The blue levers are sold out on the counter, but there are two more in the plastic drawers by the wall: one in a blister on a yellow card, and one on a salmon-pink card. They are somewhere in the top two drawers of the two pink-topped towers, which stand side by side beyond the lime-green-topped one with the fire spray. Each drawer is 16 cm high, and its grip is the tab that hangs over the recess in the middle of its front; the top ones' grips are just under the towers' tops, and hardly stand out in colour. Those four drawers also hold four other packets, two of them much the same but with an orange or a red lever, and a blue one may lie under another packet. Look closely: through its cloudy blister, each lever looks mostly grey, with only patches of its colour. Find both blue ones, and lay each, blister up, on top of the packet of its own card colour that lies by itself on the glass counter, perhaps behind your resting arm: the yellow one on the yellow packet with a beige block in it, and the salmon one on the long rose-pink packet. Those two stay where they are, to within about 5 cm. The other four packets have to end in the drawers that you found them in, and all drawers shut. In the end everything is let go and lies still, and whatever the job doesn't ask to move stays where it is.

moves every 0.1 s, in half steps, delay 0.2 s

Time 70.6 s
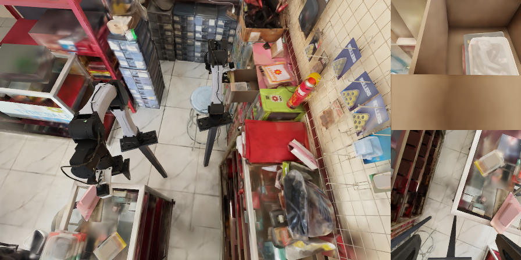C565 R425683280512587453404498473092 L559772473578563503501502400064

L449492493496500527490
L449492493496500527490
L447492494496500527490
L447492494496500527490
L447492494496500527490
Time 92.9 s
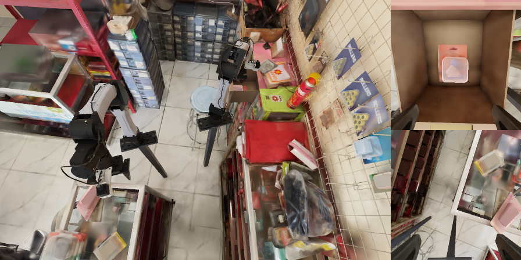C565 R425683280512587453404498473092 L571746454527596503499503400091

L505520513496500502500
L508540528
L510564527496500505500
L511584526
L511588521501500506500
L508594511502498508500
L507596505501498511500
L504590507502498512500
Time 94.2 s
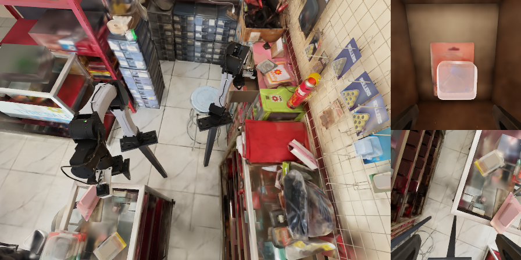C565 R425683280512587453404498473092 L572766456523597501498501400091

L498552496498496510500
L498550496498496510500
L496550497498496510500
L496550497498496510500
L497546495498496510500
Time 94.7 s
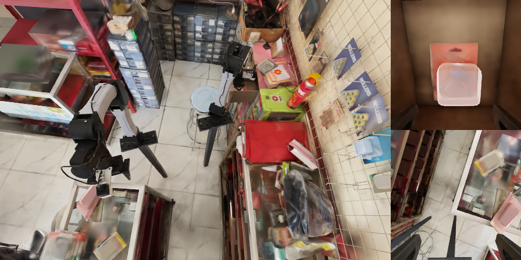C565 R425683280512587453404498473092 L573770457522597502498502400091

L497540495498496510500
L497534495498496510500
L495532496498496510500
L494532494497496511500
L494532494496496509500
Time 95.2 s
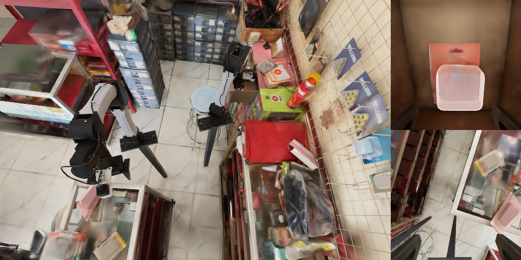C565 R425683280512587453404498473092 L573772457522598502499503400091

L494526494498496508500
L497514499
L499504503
hold
hold
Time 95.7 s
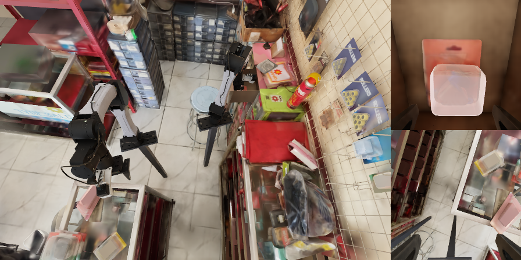C565 R425683280512587453404498473092 L573776456518598502500501400091

hold
hold
L501516497
L500530496498502501500
L500538496
L501526497
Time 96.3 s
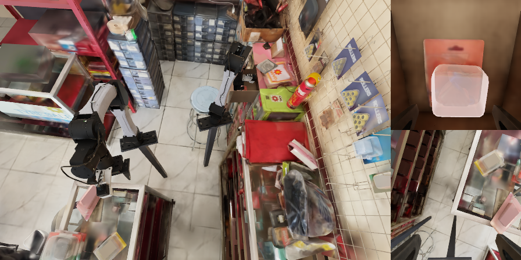C565 R425683280512587453404498473092 L573777456517598502501502400091

L503518501
L504514503503500501500
L503518501
L502520499
L501518497
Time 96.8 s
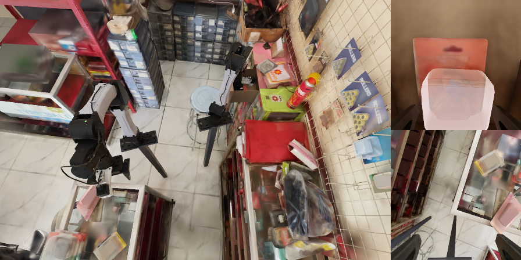C565 R425683280512587453404498473092 L572783456516599501500501400091

L500518500
L502514499
L502508499
hold
hold
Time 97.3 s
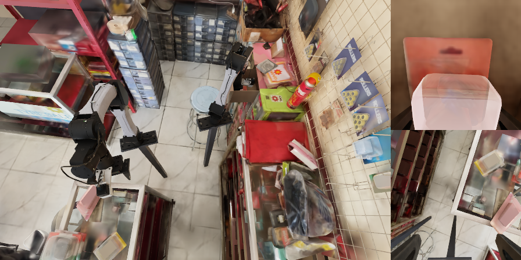C565 R425683280512587453404498473092 L573786455516599501501501400091

hold
hold
L500500500501502502495
L500500500501502502495
L500500500501500502490
L498500501500500500490
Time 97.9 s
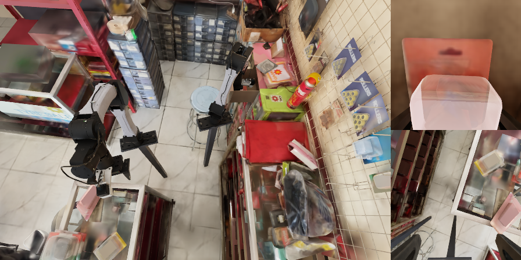C565 R425683280512587453404498473092 L573786455516599501500501400088

L497464504501500497490
L497430506499500494490
L497398506500500491490
L501368511502502487490
L502356517503502485490
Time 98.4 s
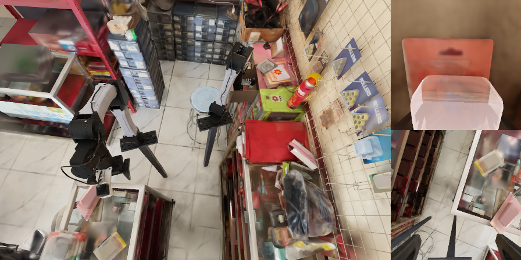C565 R425683280512587453404498473092 L572785454515599500500500400074

L504356516500502482495
L502360508498504483495
L500360500495504482495
L495360487496506484505
L491360478497506486500
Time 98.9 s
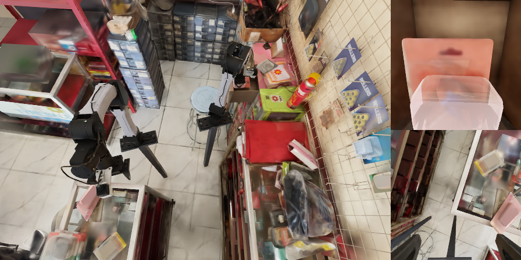C565 R425683280512587453404498473092 L572764458520598504502503400073

L491392475496506488500
L496426480497504490500
L499454485495504491500
L502464490498504492500
L504464495500504491500
